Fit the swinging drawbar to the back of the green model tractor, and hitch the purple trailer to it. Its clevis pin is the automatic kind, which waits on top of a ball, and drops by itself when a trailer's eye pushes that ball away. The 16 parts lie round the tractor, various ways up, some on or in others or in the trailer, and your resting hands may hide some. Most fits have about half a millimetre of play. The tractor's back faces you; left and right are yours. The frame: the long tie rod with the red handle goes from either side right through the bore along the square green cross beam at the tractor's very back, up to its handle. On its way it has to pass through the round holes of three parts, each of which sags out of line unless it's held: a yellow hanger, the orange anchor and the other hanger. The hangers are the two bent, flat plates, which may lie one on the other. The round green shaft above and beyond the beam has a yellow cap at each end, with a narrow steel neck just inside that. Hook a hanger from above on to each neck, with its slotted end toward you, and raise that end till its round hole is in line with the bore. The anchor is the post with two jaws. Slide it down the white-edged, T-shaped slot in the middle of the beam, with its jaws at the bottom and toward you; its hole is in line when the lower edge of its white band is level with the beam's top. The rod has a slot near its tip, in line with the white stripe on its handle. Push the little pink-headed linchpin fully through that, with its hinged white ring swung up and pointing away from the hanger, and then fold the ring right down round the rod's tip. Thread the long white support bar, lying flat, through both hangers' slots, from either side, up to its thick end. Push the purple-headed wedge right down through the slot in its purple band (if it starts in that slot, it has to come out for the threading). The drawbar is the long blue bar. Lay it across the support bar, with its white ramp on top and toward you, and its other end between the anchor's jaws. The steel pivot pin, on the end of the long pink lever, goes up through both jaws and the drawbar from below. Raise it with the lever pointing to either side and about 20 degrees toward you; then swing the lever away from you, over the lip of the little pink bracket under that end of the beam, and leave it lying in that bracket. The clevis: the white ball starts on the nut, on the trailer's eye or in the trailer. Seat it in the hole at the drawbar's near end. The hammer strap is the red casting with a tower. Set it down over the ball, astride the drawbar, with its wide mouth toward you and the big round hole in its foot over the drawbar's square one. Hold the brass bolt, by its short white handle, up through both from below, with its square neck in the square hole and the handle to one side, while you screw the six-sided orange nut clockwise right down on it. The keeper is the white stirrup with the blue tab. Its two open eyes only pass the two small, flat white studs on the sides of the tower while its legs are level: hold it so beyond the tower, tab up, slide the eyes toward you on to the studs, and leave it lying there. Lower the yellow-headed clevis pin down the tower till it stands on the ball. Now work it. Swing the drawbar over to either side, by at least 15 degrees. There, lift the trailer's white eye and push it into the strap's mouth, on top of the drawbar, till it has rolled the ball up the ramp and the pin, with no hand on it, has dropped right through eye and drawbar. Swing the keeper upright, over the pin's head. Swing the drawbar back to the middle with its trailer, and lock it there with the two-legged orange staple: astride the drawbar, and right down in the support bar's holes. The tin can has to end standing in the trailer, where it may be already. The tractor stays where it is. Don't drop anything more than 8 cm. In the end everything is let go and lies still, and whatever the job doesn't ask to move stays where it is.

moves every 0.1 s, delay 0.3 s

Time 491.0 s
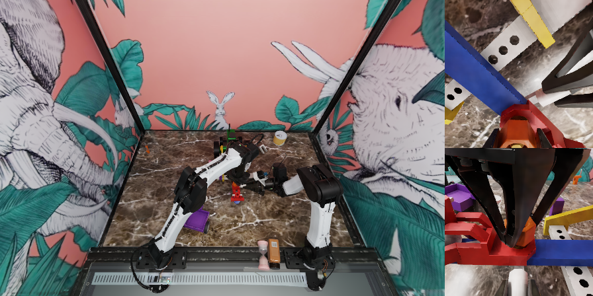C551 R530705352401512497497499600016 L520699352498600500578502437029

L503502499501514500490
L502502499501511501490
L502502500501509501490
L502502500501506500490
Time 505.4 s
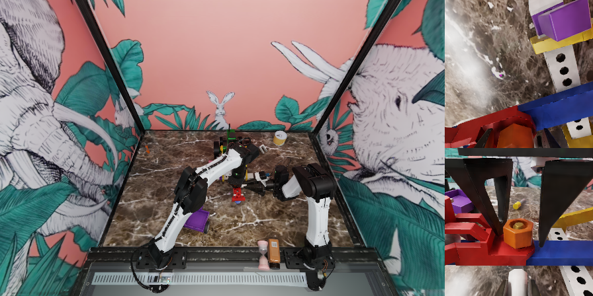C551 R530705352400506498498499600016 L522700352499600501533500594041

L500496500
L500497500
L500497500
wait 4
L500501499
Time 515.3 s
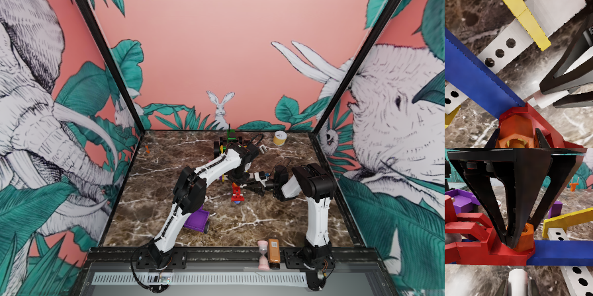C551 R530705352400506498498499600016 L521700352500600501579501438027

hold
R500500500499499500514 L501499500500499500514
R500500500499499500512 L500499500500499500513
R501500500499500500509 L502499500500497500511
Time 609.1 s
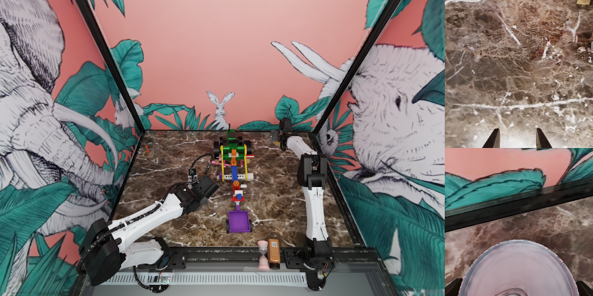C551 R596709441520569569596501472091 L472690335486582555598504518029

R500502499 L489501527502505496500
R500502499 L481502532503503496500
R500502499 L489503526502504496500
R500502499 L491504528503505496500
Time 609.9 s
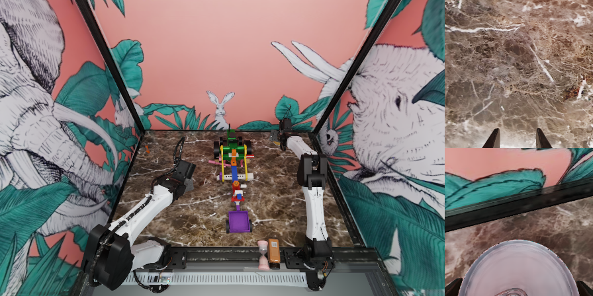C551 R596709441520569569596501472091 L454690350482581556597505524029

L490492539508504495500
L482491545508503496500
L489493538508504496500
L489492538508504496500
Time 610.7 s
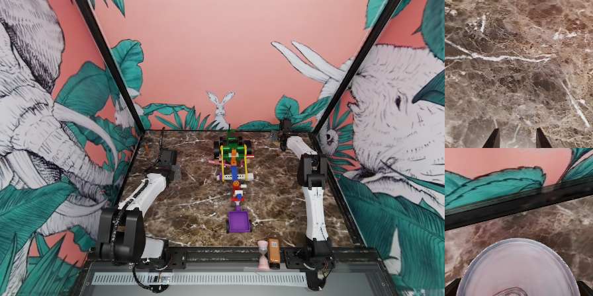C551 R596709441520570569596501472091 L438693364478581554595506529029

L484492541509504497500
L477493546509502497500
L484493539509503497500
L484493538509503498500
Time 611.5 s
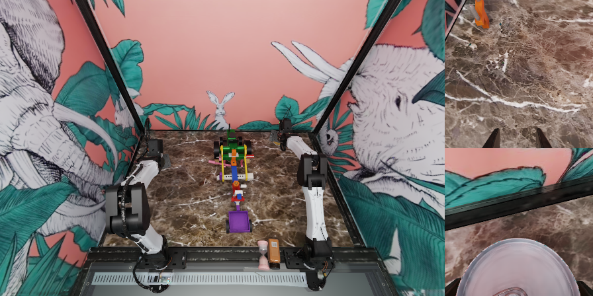C551 R596710441520570569596501472091 L422694381475579556594505534029

L481495539509503498500
L475495545509502498500
L480495538509502498500
L480497536508503498500
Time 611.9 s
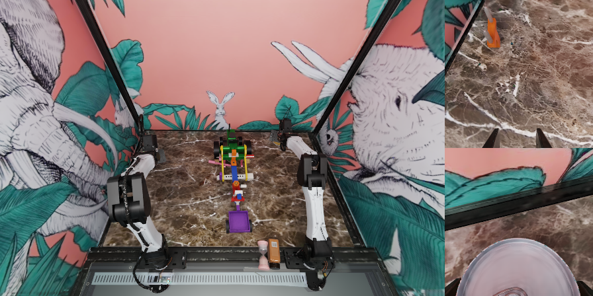C551 R596710441520570569596501472091 L414695389473578557593505537029

L480497538508503499500
L475498543509502499500
L480500535508502499500
L484501530507503498500
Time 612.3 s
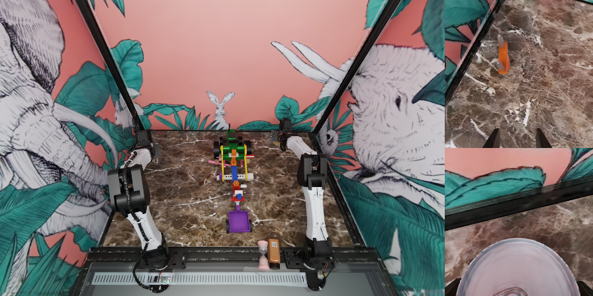C551 R596710441520570569596501472091 L405695398471576558592505540029

L487499528507503498500
L487497529508503498500
L489499525506503498500
L492501521506503498500
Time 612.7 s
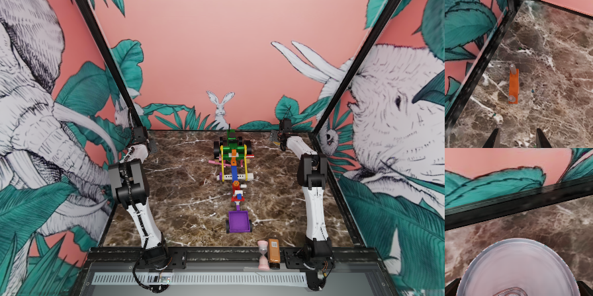C551 R596710441520570569596501472091 L398697406469575559590504542029

L494501519505504498500
L495502516505504498500
L495501517505504498500
L495501516505504498500
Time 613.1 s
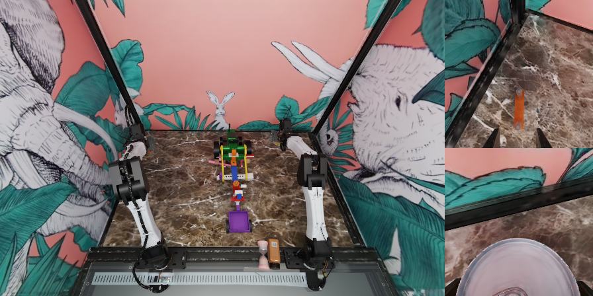C551 R596710441520570569596501472091 L393697411468573560590504544029

L495501517505504498500
L497501515504504498500
L500501513504504498500
L502501510504504498500
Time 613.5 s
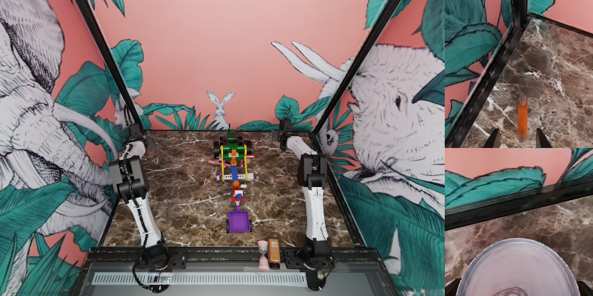C551 R596710441520570569596501472091 L391697413467573561590504544029

L502501509504504498500
L502501509504504498500
L502501510504504498500
L501501509504503498500
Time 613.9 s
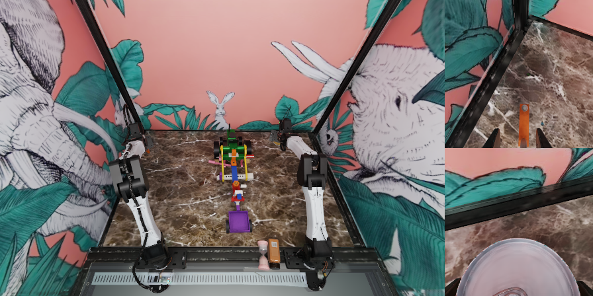C551 R596710441520570569596501472091 L390697414467572561590504544029

L500499508504502499500
L499496506503501500500
L499494505
L500496503
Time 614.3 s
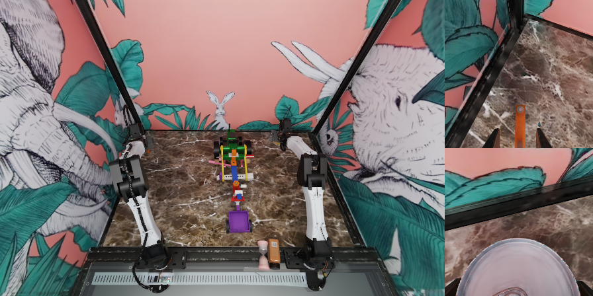C551 R596710441520570569596501472091 L391699415470572562591502542029

hold
hold
L500501499
L500502499
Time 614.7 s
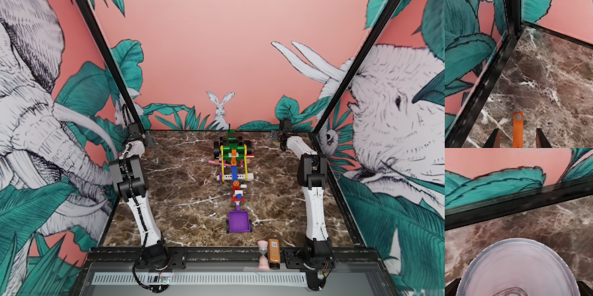C551 R596710441520570569596501472091 L391697416470571564591500541029

L500501499
L500502499
L500502499
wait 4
L499507502
L498512505501501500500
L497515507
L497512507
L496508507
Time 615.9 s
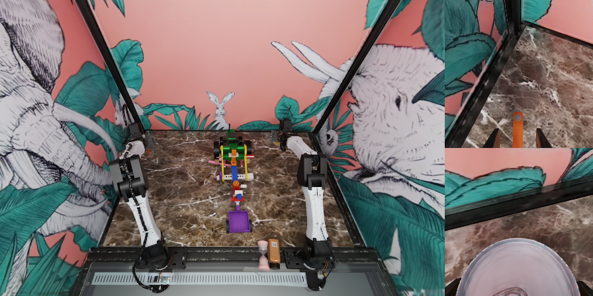C551 R596710441520570569596500472091 L391698417471571564591500541029

L496503507
L496502508503501501500
L496502508503501501500
L496503508
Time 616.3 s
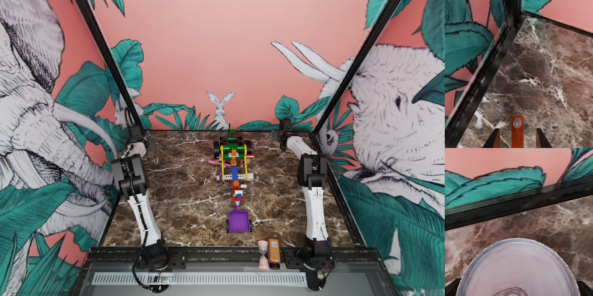C551 R596710441520570569596500472091 L390704418471572563591501541029

L496502507
L496499505
L497496504
L497495504
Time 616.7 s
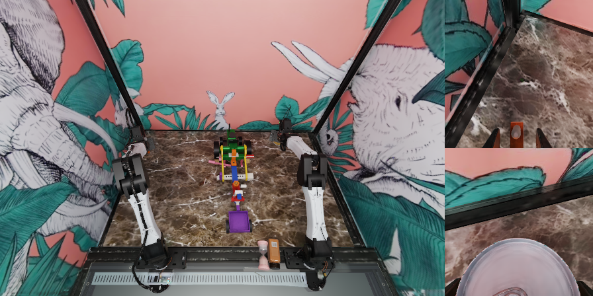C551 R596710441520570569596500472091 L390706419471572563591501541029

L497495504
L497495503
L498497502
L499499501
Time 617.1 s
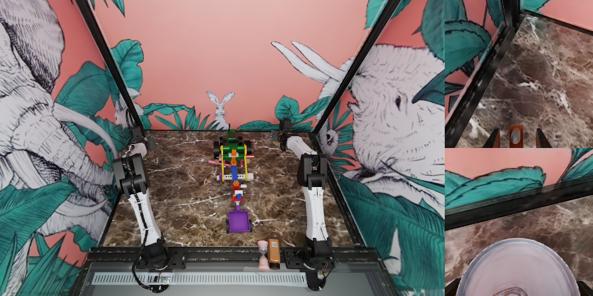C551 R596710441520570569596501472091 L390707420471571564591501541029

hold
hold
hold
hold
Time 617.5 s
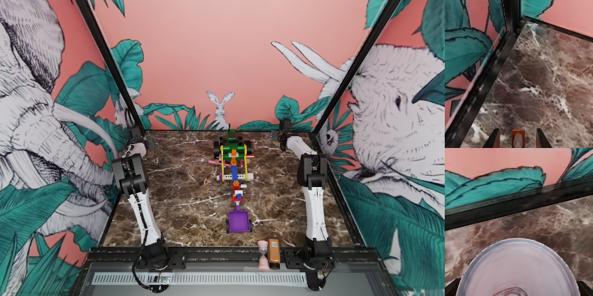C551 R596710441520570569596501472091 L389706420471570565591501540029

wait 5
R500500500500500500460 L500501499499500500471
R500500500500500500460 L500501499499500500471
R500500500500500500460 L500501499499500500489
R500500500500500500460 L500501499499499500495
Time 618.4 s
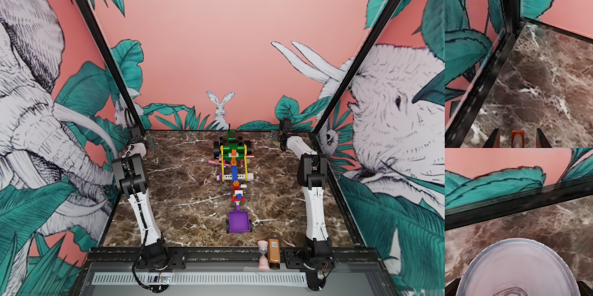C551 R597710441520570569596500472082 L389706421471570565591501540020

R500500500500500500460 L500501499499499500495
L500501499499500500495
hold
hold
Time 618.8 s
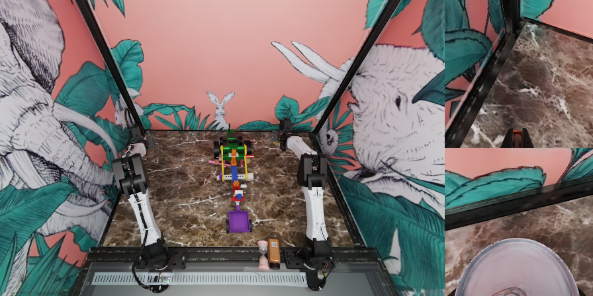C551 R596710441520570569596501472075 L389706421471570565592501540006

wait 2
R499487497 L503489496
R498475493 L505477493
R494470480499498500490 L516469488498502497495
R491465467499496500490 L526461483497503494495
R490462464500495500490 L530456483498503493495
R488461466504494500490 L537456484499504491495
R484462469507492500490 L544462484498505488495
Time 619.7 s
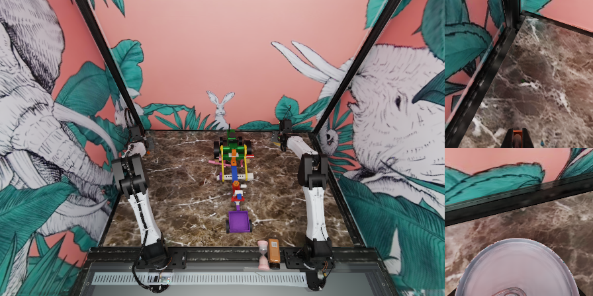C551 R597709438520571567596500472075 L390705418472573562592501540006

R480461468509491500490 L548468482496506486495
R481461480510492500490 L539473485497505488495
R479461483511492500490 L538471485498504488495
R479461482512491500490 L540468485498504487495
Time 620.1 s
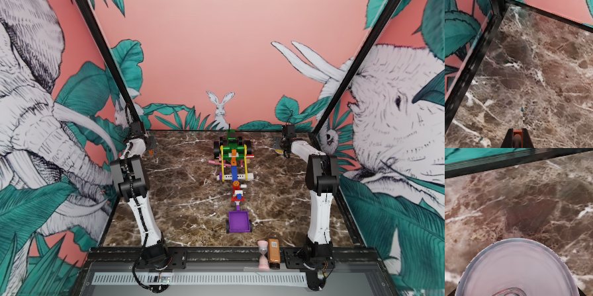C551 R596709422517576562597498476075 L399698413481579558593496536006

R478462474511490500490 L545464483498505486495
R480460483511491501490 L539464487500504489495
R479458485512491501490 L540465486499504488495
R478460482512491501490 L541466484498504487495
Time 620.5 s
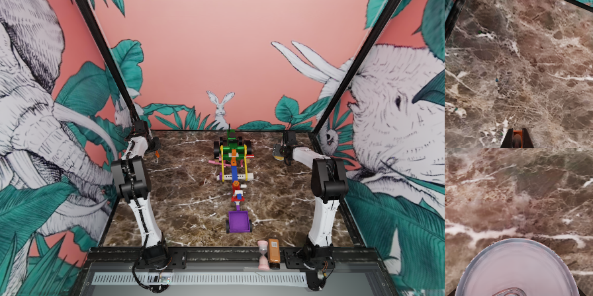C551 R591708410512577562598498483075 L410698407493586551594488533006

R477464472510489501490 L545467482497505486495
R479466480510491501490 L539469484498504488495
R479466482511490501490 L540468483498504487495
R478467480511490501490 L542467482498504486495
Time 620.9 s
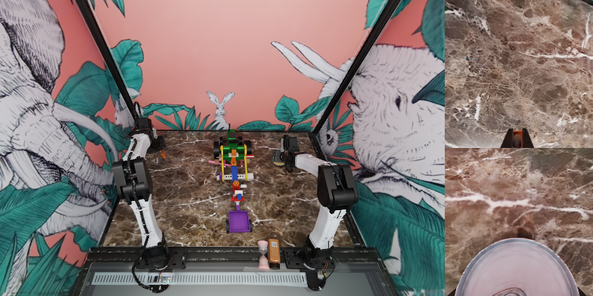C551 R587706399507577564600499490075 L420694403505589546594480529006

R476469472509489501490 L546466479497504485495
R479469480509491501490 L540468482498504488495
R479469481509490501490 L541467482498504487495
R478473477509490501490 L541468481497504486495
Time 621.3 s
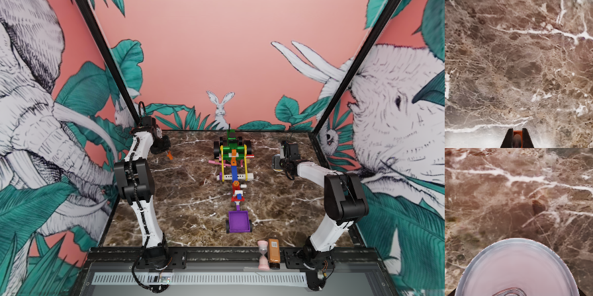C551 R583704388502576565600499498075 L431691399517590539592471526006

R476475469508488501490 L546468478496504485495
R479475477508490502490 L539469481497504487495
R478474478508490502490 L541468479497504487495
R478477475507490502490 L542467479496504486495
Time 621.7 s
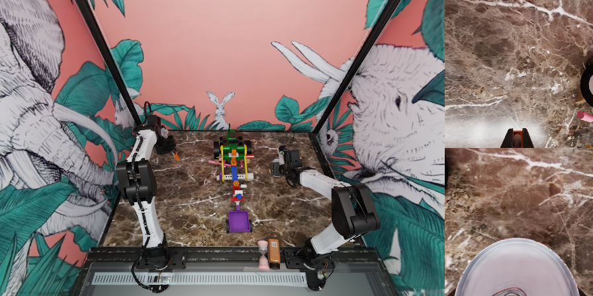C551 R578702377496576565600499507075 L442688394528590532590463524006

R475480466505488501490 L545467476495504484495
R480481473505490501490 L540469479497504486495
R480482473504490501490 L540470478496504486495
R479483470504489501490 L541469477495504485495
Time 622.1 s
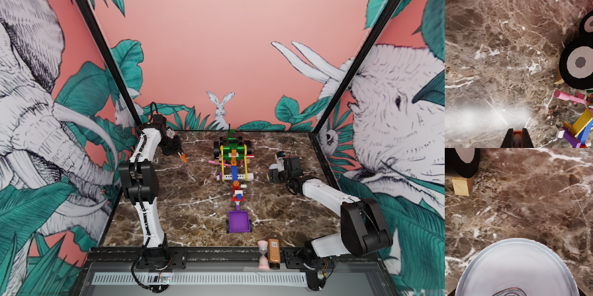C551 R572699368489574566599500516075 L453685390539589525586455523006

R475485463503488501490 L546467475495504484495
R480485471503490501490 L540470478496503486495
R480486472503490501490 L540470477495503486495
R480487470502489501490 L540469476494504485495
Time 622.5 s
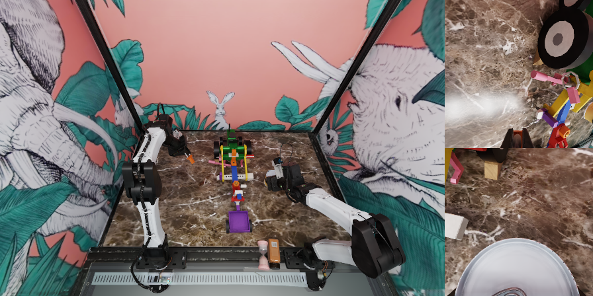C551 R566697357482573565596501527075 L464681385550585517582447522006

R476487463502488501490 L544468474494504484495
R481487470503490501490 L539469478495504486495
R481487471503491501490 L539470477494504485495
R481489470502491501490 L540469476494504484495
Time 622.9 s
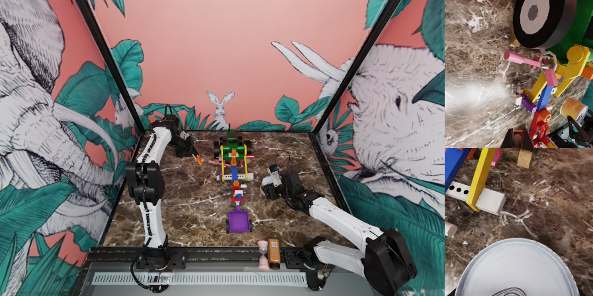C551 R559695347473573563592501538075 L475678380559580509577440522006

R477488465502489501490 L544469474493504483495
R483488473502492502490 L538472477494504485495
R483489474501492502490 L538472475493504485495
R481489473501492502490 L538472475492504484495
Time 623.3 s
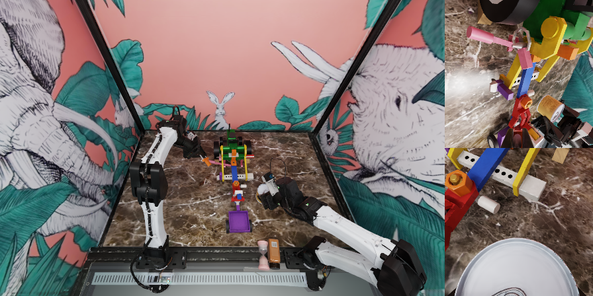C551 R552694336465573558586501551075 L486674376568573501571433522006

R475488468501489502490 L542471472491504483495
R480486475502492502490 L536474475492504485495
R480485479503492503490 L537473475491504485495
R477482480503491504490 L538471476492504484495
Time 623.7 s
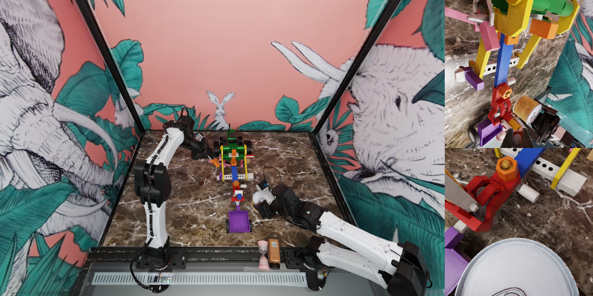C551 R545693326457574552578501562075 L497671371576565494564427523006

R470479477503488505490 L543470474491505482495
R475478484503491505490 L535474477493504485495
R472476488503491505490 L522477483495502488495
R472474491503491506490 L509479490497500492495
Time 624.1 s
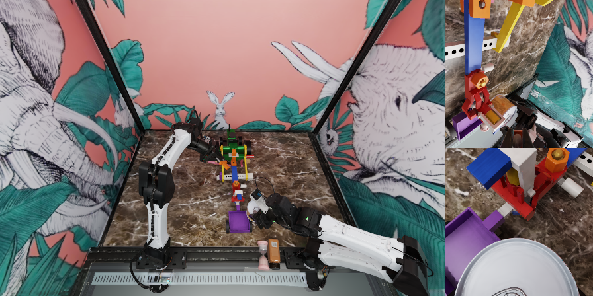C551 R539694316452575545569501573075 L508668365582556485557423527006

R470474490503490506490 L503480493499500494495
R471474491503490507490 L502480493500500494495
R475475494503491507490 L502480493500500494495
R477479498504492507490 L501480493500500495495
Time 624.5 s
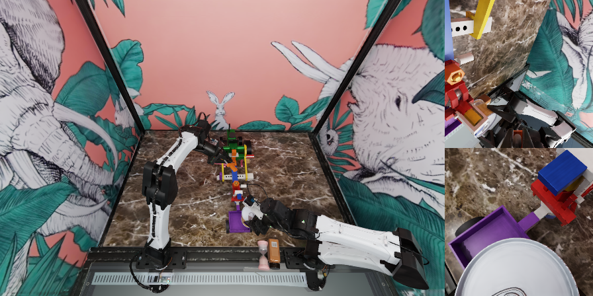C551 R532693310448576538560501580075 L515666362585549479553420529006

R479481502504493508490 L501483493500500496495
R479483503504494508490 L500488494
R479483504504494509490 L500495496
R480484504504495508490 L500502499
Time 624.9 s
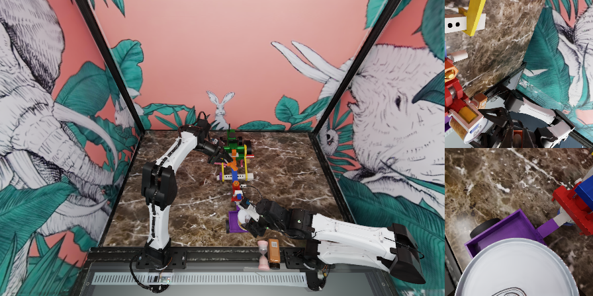C551 R529693308446577534555501584075 L516663361586547480551419529006

R481486504504495508490 L500504500
R483487504504495508490 L500504500
R486485504504496508490 L500504500
R489485504503498507490 L500504500
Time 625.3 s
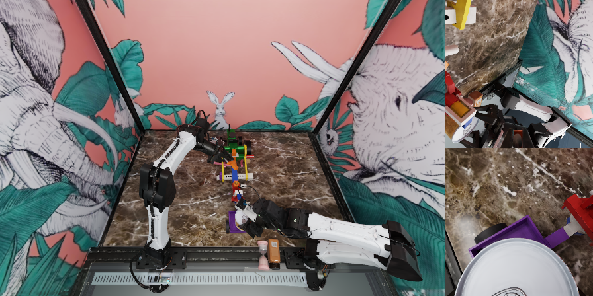C551 R526694308444577531551502586075 L516660360587544480549418529006

R491486503503498506490 L500503501
R492487503503499505490 L500503501
R492487503503499505490 L500503501
R493488503502499505490 L500502501
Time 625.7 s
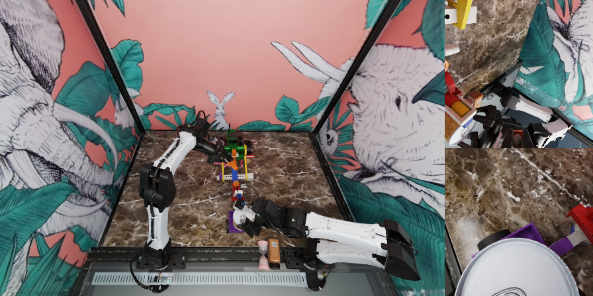C551 R524694308442575530548502588075 L516661360587545480549418529006

R494489503502500504490 L500502501
R496490502501500503490 L500502501
R497491502 L500502501
R498492501 L500502501
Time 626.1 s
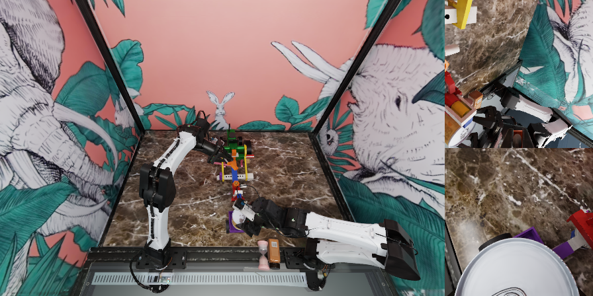C551 R523693309440574530547502588075 L516661360587545480549418529006

R498493501 L500502501
R499496501 L500502501
L500502501
L500502501
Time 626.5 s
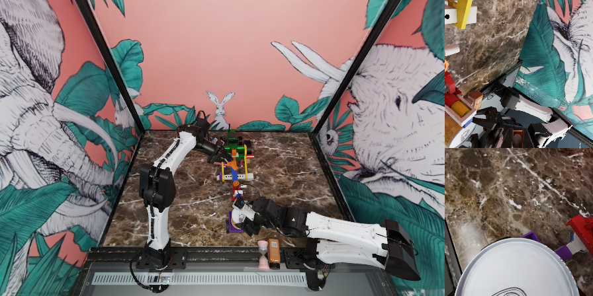C551 R522691309439573531547502588075 L516661360587545480549418529006

L500502501
R501504500499500499490 L500502501
R502507501497500498490
R502510501498500498490
R502513500498500498490
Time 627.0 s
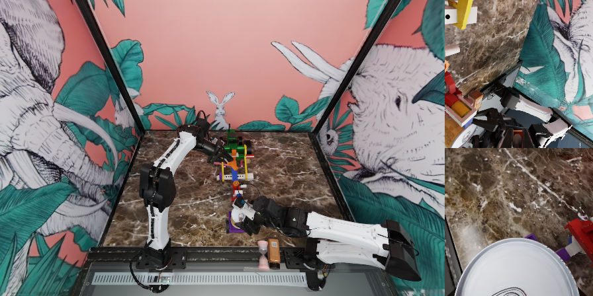C551 R522691309438572531547502588075 L516661360587545480549418529006

R501514498499499497490
R501517498
R502519498
R503521497
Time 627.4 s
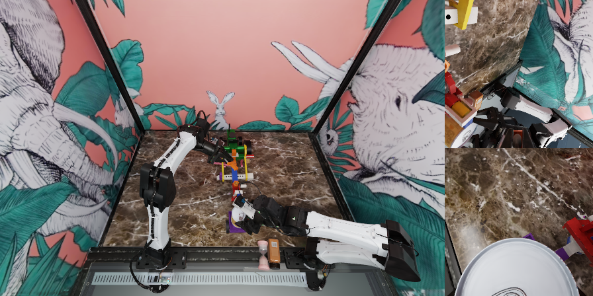C551 R522691310438572531548504588075 L516661360587545479549418530006

R504520497498499497490
R504518496498499497490
R504516497499499497490
R504515497
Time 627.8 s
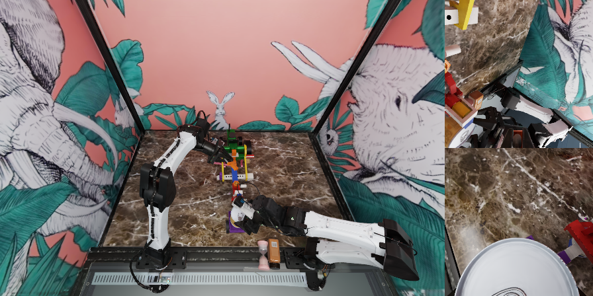C551 R521692310438572531548503588075 L516661360587545480549418530006

R505516497499500497490
R505516496498500497490
R505514497498500497490
R502508498
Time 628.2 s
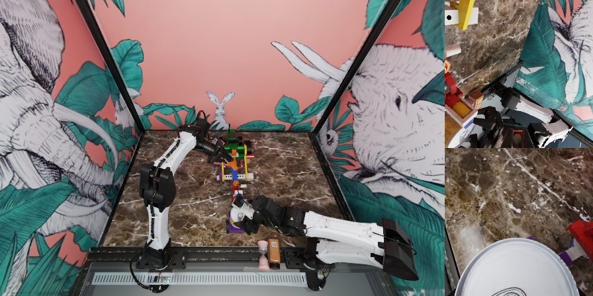C551 R521693310437572531547504588075 L516661360587545480549418529006

R500502499
hold
hold
hold
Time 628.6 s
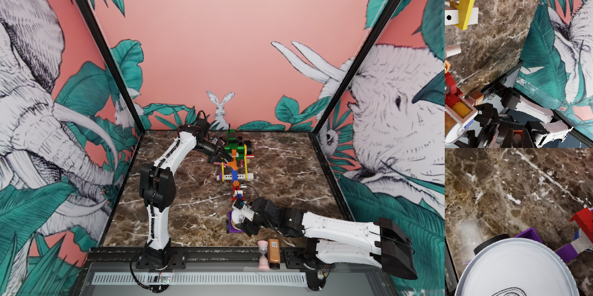C551 R522696309440574530547504588075 L516661360587545480549418529006

hold
R501503499
R501506499
R500506500
R500507500
R500508500
R500506500
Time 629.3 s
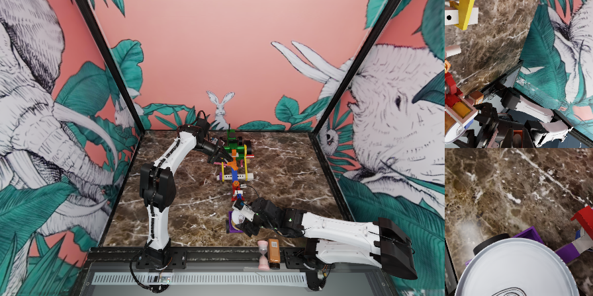C551 R523697309439574529547504588075 L516661360587545480549418529006

R499503501
R500502500
R501502500
R501502500
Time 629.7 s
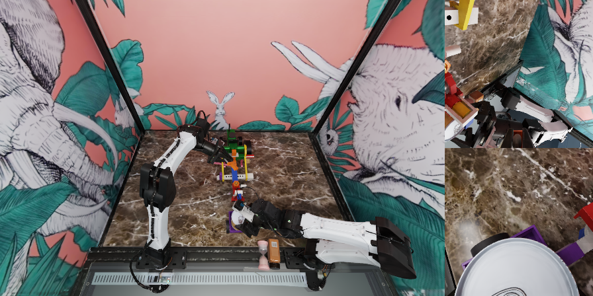C551 R522699309439573530547504588075 L516661360587545480549418529006

R501502500
R501502499
R501502499
R501502500
R502502500
R501502500
R501502499
R501502499
R502502500
R502503500
R502504500
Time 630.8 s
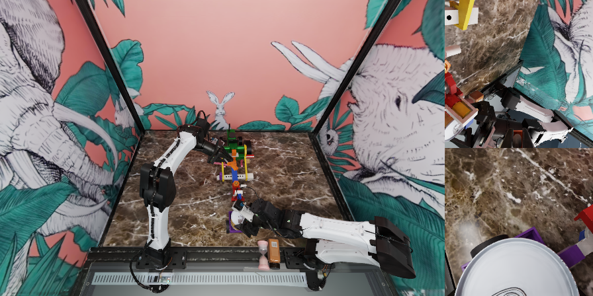C551 R522699309439573530547504588075 L516661360587545480549418529006

R501504499500500499518
R502504499500500499518
R502504499500500499516
R502502500
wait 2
